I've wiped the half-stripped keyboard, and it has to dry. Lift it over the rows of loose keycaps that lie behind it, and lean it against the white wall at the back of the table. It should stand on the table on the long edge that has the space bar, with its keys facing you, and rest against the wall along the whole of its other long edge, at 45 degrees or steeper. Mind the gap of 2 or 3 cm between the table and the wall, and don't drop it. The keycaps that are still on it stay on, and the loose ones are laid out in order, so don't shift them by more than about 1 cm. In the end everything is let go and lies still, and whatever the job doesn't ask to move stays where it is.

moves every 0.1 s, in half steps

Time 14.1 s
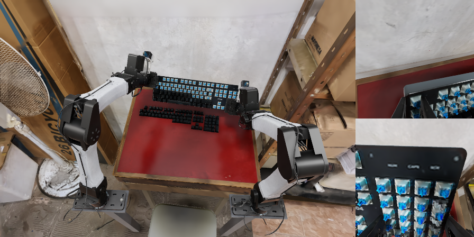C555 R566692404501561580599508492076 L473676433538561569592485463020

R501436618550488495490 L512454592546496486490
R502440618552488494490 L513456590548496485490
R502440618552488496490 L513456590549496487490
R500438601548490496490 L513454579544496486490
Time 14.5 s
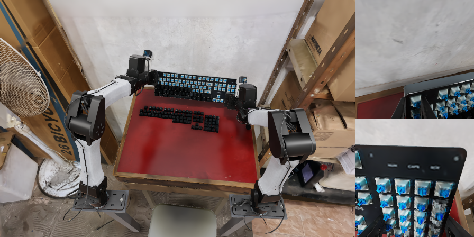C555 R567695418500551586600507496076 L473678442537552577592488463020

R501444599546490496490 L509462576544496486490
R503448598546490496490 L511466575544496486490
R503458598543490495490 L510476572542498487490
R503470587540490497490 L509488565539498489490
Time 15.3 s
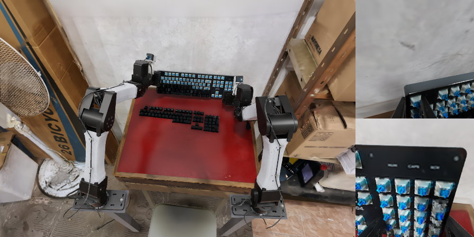C555 R569705434499542591600505499076 L474688453536544582593490465020

R500452548525494498490 L509470544525502492490
R498456544523494499490 L508474540523502493490
R497456540523494499490 L506474536523502493490
R497454540523494499490 L506472536523502493490
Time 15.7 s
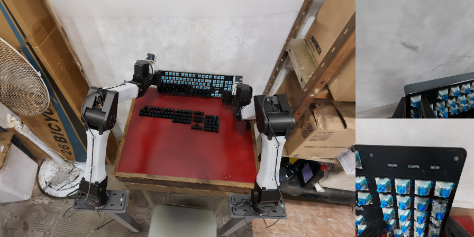C555 R569708436499542591600505499076 L474690456536543583593490465020

R497450540523494499490 L505470535523502493490
R499448539523494499490 L505468535525500492490
R498458531521494498490 L503478524521500494490
R497472520517494500490 L502490516516502496490
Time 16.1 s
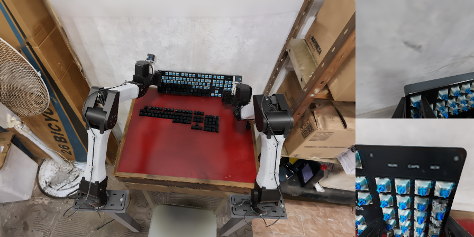C555 R569709438499541591600505499076 L474691457536543583593490465020

R497482514511494500490 L502504510511502495490
R497492510508494499490 L500516506507502497490
R497500508504494500490 L500524504506502498490
R498506505502494499490 L499530503504502498490
R497510503 L498536501502502499490
R498516501500496500490 L498540501500502500490
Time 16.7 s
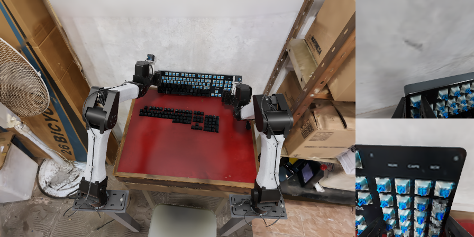C555 R569709438499541591600505499076 L474692457536543583593489465020

R497520499497496499490 L497544499498502501490
R498524496496496500490 L497548499
R498530496494496500490 L497554497497502503490
R500530496494496500490 L497554497
R498528496494496500490 L497552497
R498528496494496500490 L497552497
R498528496494496500490 L497552497
R498530496494496500490 L497552497
R498530496494496500490 L498552496
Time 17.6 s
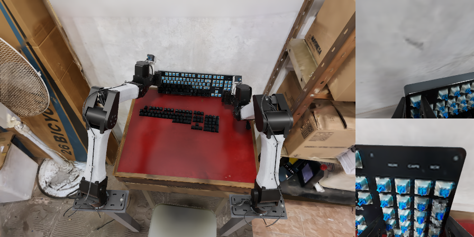C555 R569709438499541591600504499076 L474692457536543583593489465020

R498528496494496500490 L497550497
R498528496494496500490 L497550497495502504490
R498528496494496500490 L497550497493502505490
R498528496494496500490 L497550497493502505490
R491522495496494500490 L485538500494496502490
R486518493496492502490 L472526505494492500490
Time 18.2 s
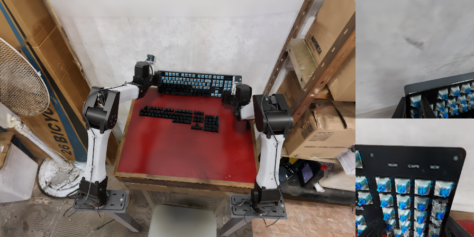C555 R569709438499541591600504499076 L474692457536542583593489465020

R485516489496492502519 L475526502494492500516
R488516487496494502519 L479524496494494500516
R487506468496494502517 L478514477494494500514
R485502446492494501500 L476502458496494500500
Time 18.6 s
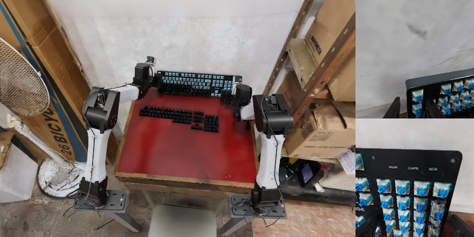C555 R569709436499540591600504499094 L473695455535545582594490466035

R480478413492494501500 L473466429497494499500
R475434400496492502500 L477420412503496497500
R472396399502492504500 L481370411510496494500
R474388403502494504500 L486352413512498493500
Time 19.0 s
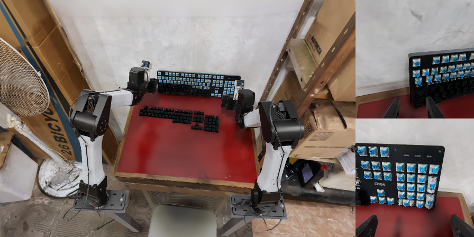C555 R568698423499539592600504500094 L468687442533545583594491468035

R480436428494494502500 L495398439506498493500
R485492452488494503500 L496458463
R490538470479494502500 L495510483490496497500
R491554471477494503500 L494532485485496500500
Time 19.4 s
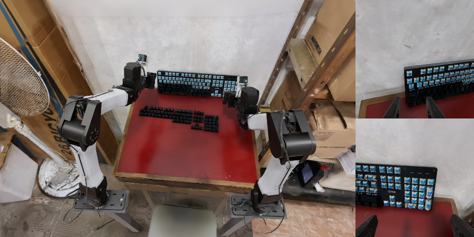C555 R566688418499535594600503500094 L469674437534540585594491467035

R490546476480494504500 L495526487488496498500
R491540478484494502500 L496522491491498499500
R491532482486494503500 L497516493493498499500
R491520489491496504500 L500508496
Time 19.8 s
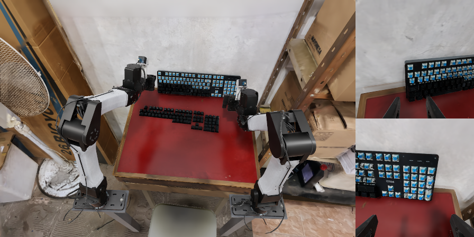C555 R566693415498542591600503500094 L468677436533544584594489468035

R491506495
R493500499
R496496500
R496494502
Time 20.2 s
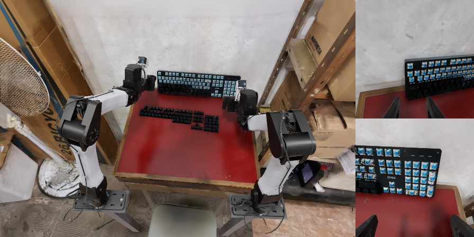C555 R566694415497544590600505501094 L468678436533544583594488469035

R498494501
R499492503
R498494501
R499494503
R501494502
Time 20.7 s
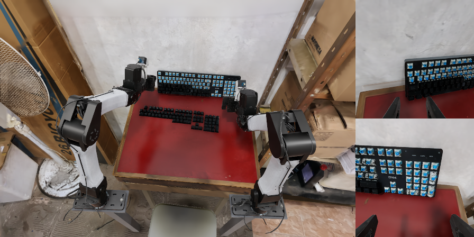C555 R565694415497544590600505502094 L468678436533544583594488469035

R501494502
R501494502
R501494502
R501494502
R501494502
R501494502
R501494502
R501494502
R501494502
R501496502
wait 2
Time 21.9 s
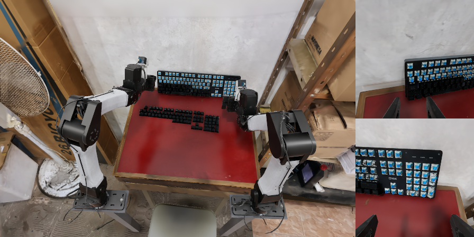C555 R565694415497543590600505502094 L468678436533544583594488469035

hold
hold
hold
hold
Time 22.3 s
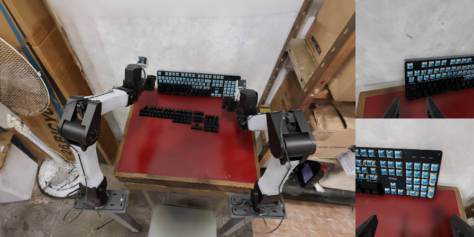C555 R565694415497543590600505502094 L468678436533544583594488469035

hold
hold
hold
hold
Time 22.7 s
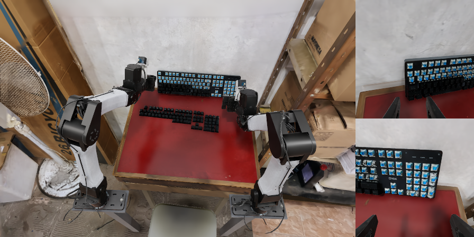C555 R565694415497543590600505502094 L468678436533544583594488469035

done
